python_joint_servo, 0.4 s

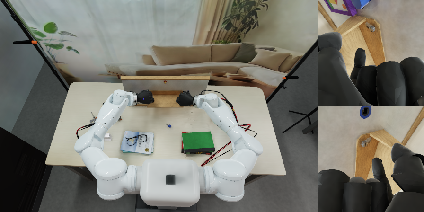R joints -46 -51 39 -79 -115 -34 -27, 580 -106 190, 43 4 -90, -37 -91 -21, 25, tips -6 -136 191, -5 -167 189, -20 -127 109, -5 -129 101, 11 -124 92. L joints 43 -51 -40 -75 120 -36 37, 576 135 199, 42 -4 -91, 38 -90 21, 26, tips -25 119 190, -26 155 185, -34 122 110, -15 126 104, -3 128 97. Camera -146 24 1277, 52 2 -85, 1 -100 -2
right.servo_j([-0.796, -0.889, 0.679, -1.386, -2.007, -0.592, -0.479])
right.gripper.move(0.025)
right.move_thumb(-0.006, -0.136, 0.191)
right.move_index(-0.005, -0.167, 0.189)
right.move_middle(-0.020, -0.127, 0.109)
right.move_ring(-0.005, -0.129, 0.101)
right.move_little(0.011, -0.124, 0.092)
left.servo_j([0.753, -0.886, -0.705, -1.314, 2.094, -0.634, 0.651])
left.gripper.move(0.026)
left.move_thumb(-0.025, 0.119, 0.190)
left.move_index(-0.026, 0.155, 0.185)
left.move_middle(-0.034, 0.122, 0.110)
left.move_ring(-0.015, 0.126, 0.104)
left.move_little(-0.003, 0.128, 0.097)

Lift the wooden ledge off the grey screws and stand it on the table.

right.servo_j([-0.797, -0.889, 0.679, -1.386, -2.007, -0.592, -0.480])
right.gripper.move(0.024)
right.move_thumb(-0.006, -0.135, 0.191)
right.move_index(-0.005, -0.168, 0.189)
left.servo_j([0.745, -0.905, -0.686, -1.280, 2.119, -0.609, 0.669])
left.gripper.move(0.025)
left.move_index(-0.027, 0.155, 0.185)
